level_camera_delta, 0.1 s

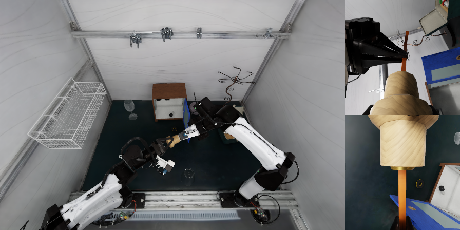R 90 597 380, -46 86 21, -43 -42 80, 6. L -7 598 335, 82 -3 57, -16 95 28, 54. Camera 883, 1 77 64, 100 -1 0

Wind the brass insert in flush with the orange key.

R507501501501502497494 L500500500500500500459
